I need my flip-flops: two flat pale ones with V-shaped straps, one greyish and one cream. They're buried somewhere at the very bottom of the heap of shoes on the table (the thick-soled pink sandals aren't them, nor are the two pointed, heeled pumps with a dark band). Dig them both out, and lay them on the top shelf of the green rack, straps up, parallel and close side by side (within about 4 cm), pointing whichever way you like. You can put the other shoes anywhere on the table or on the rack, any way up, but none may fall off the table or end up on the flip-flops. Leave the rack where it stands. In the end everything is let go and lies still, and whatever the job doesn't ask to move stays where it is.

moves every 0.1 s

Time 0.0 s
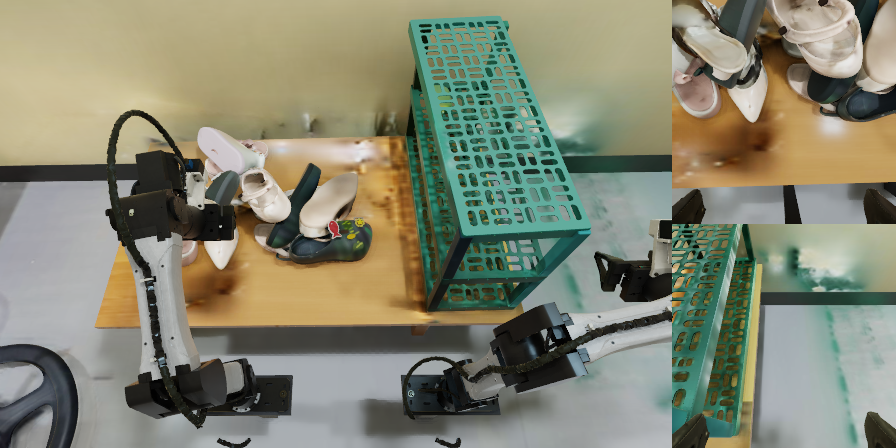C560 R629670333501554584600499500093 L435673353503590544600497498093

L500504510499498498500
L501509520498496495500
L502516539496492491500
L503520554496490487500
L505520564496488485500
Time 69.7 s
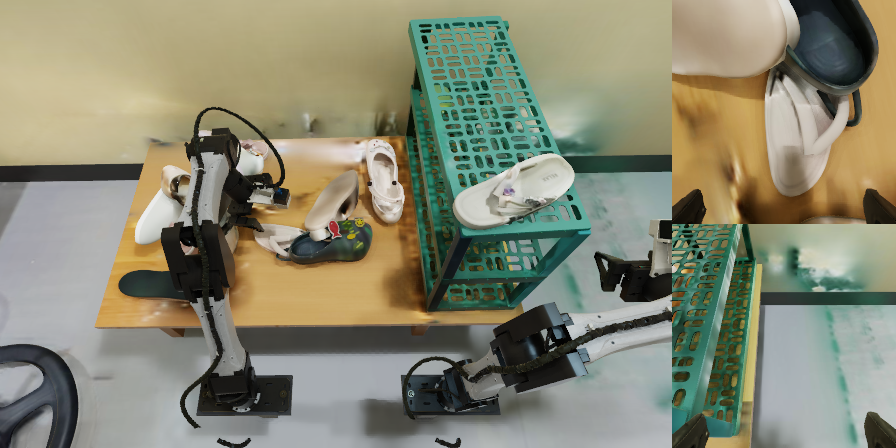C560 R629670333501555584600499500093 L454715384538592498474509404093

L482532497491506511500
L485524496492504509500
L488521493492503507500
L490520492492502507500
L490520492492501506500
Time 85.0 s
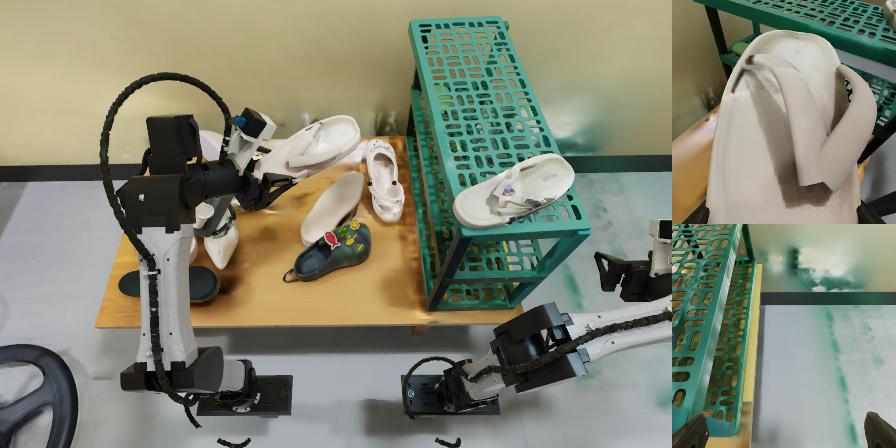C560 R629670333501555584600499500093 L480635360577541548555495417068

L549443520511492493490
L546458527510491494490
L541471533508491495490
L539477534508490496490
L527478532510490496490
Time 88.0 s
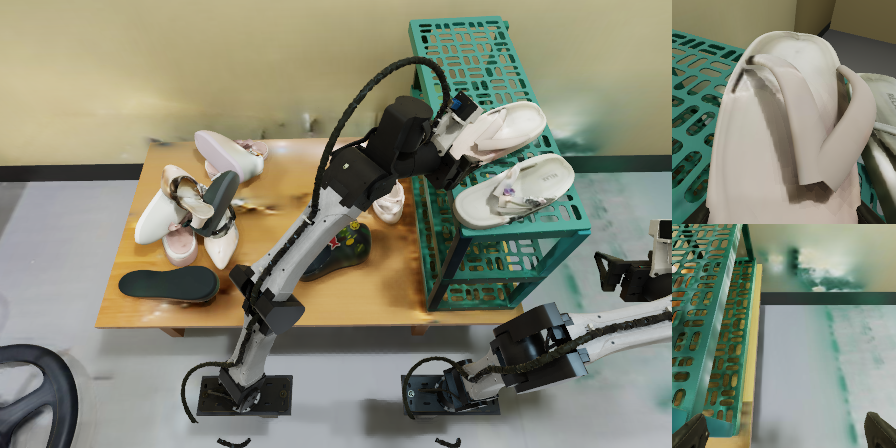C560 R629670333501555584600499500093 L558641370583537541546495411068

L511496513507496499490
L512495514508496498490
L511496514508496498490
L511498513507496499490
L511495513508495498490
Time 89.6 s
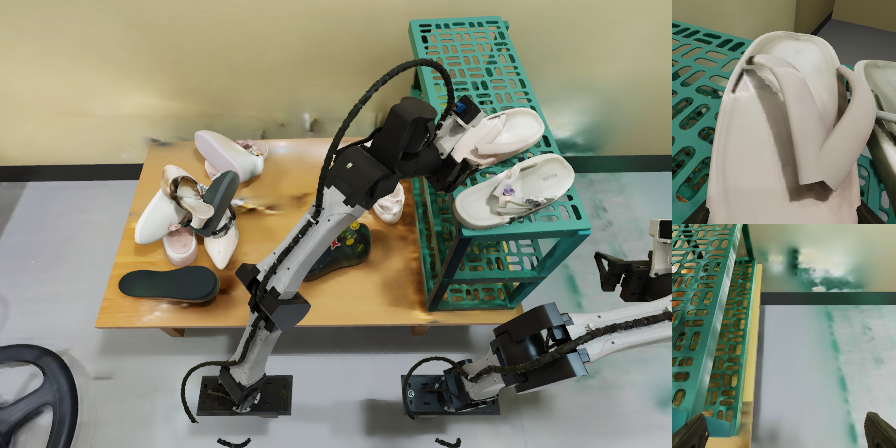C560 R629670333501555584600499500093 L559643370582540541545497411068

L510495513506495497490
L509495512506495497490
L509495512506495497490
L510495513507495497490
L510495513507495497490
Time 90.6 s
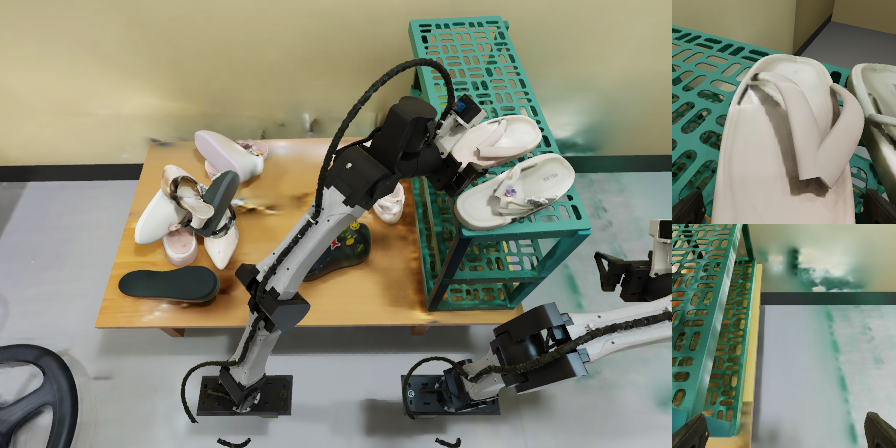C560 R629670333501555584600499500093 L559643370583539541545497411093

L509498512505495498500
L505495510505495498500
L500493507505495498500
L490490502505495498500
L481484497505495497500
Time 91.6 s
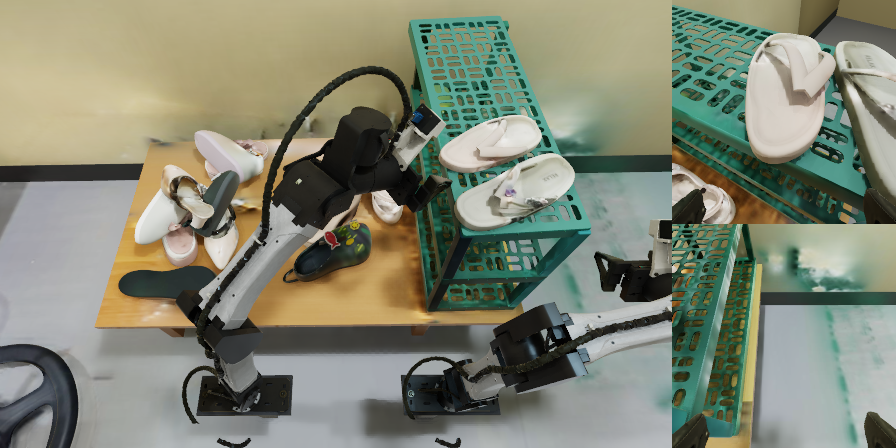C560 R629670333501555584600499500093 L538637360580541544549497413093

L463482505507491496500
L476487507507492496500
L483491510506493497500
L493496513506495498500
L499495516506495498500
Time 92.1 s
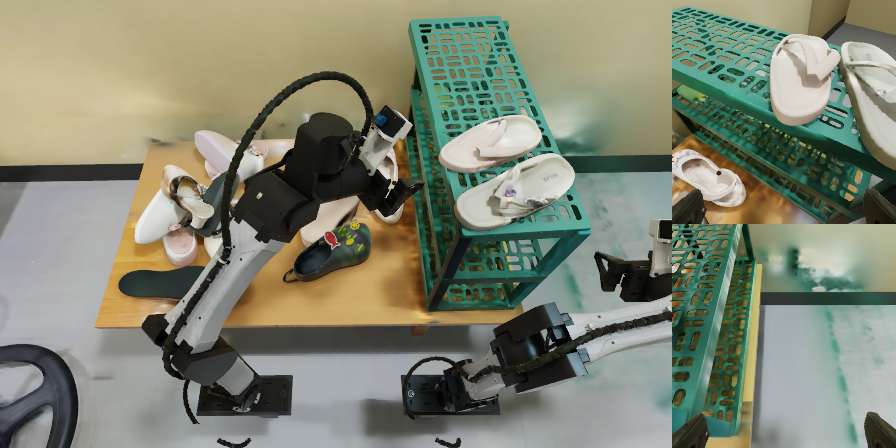C560 R629670333501555584600499500093 L527634358579539547553497415093

L503496516506495498500
L504495515506496498500
L504495515506496498500
L504495515506495498500
L503495516506495498500
L503495516506495498500
L503495516506495498500
L503495516506495498500
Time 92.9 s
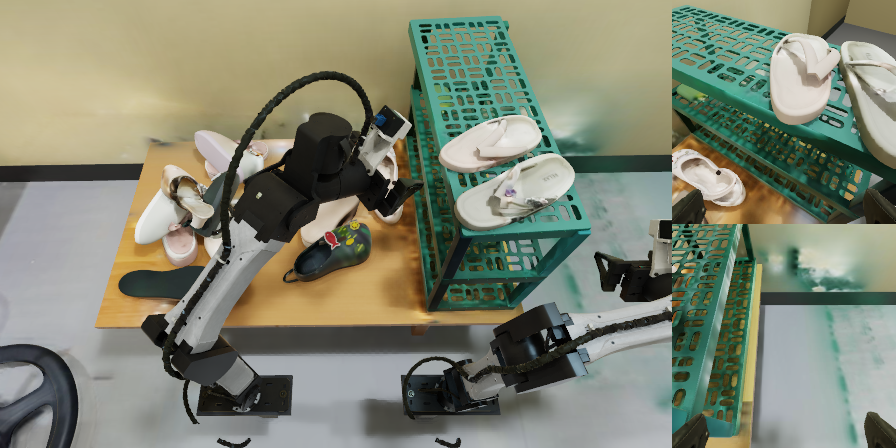C560 R629670333501555584600499500093 L527634358579539547552496415093

L503495516506495498500
L503494515506495498500
L503494512505496498500
L503495510504498498500
L504496508503499499500
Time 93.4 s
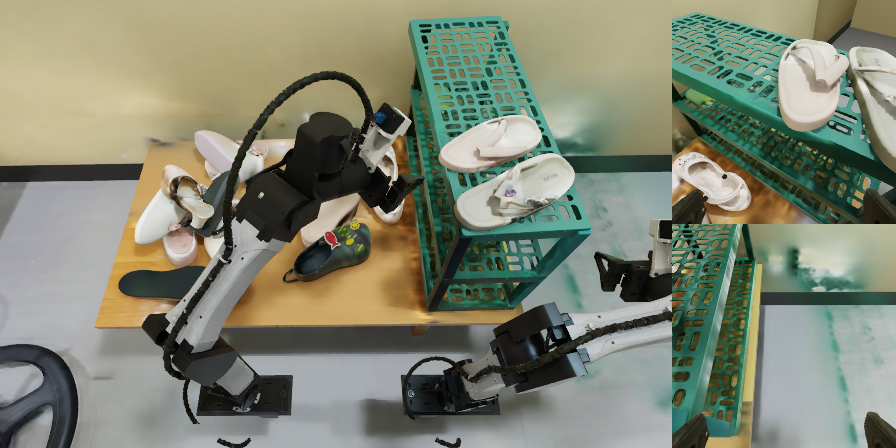C560 R629670333501555584600499500093 L527634359578537550555498416093

L504497507503499499500
L503498507503499499500
L503498507503499499500
L503498507503499499500
L503497506
L503496506503499499500
L503497506
L503497506
L503497506
L503497506
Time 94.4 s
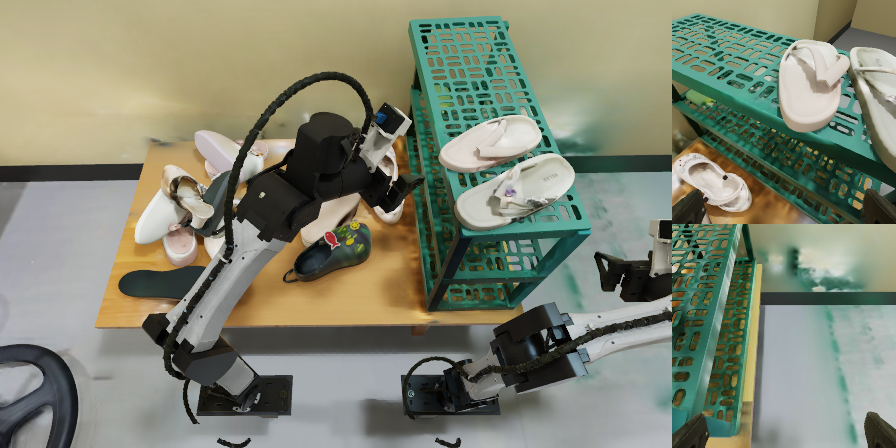C560 R629670333501555584600499500093 L528634360578536551555499416093

L503497506
L503498505
L502500504
L502501503
L502501503
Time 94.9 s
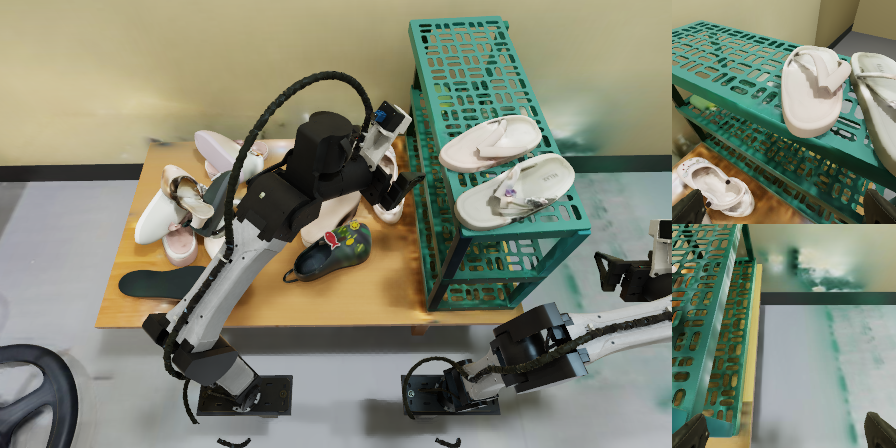C560 R629670333501555584600499500093 L528633361578535552555500417093

L502501503
L502501503
L502501503
L502501503
L502501502
L502501502
L502501502
L502501502
L502501502
L502501502
L502501502
L502501502
L502501502
L502501502
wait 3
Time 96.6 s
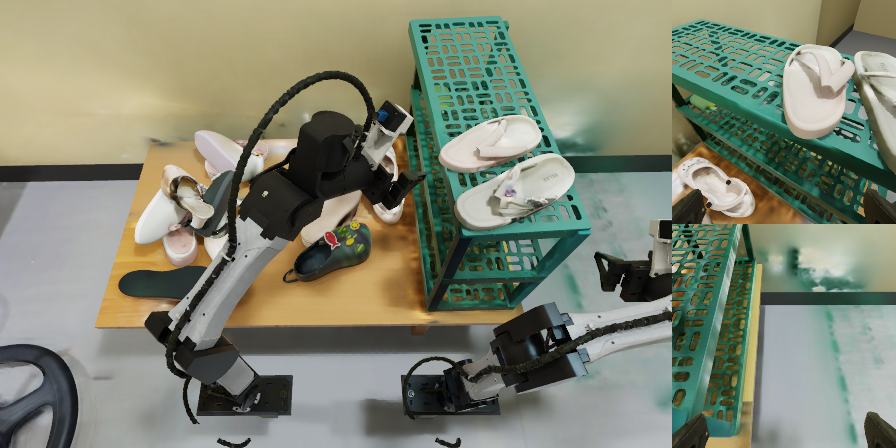C560 R629670333501555584600499500093 L528633361578535552555500417093

hold
hold
hold
hold
hold
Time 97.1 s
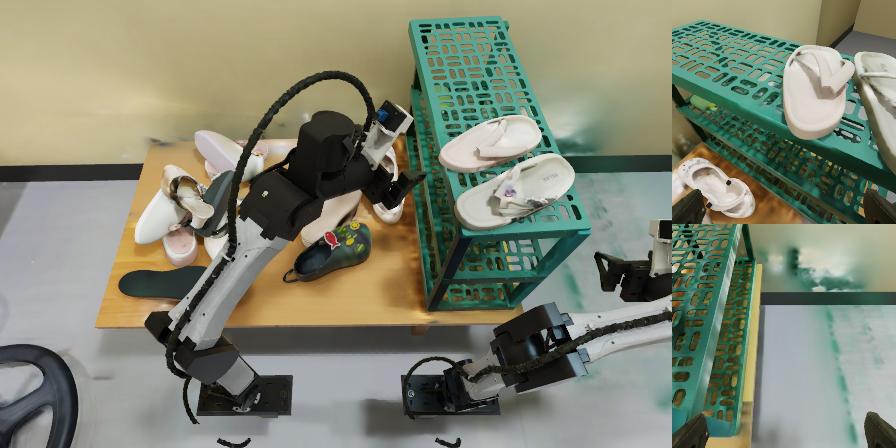C560 R629670333501555584600499500093 L528633361578535552555500417093

done
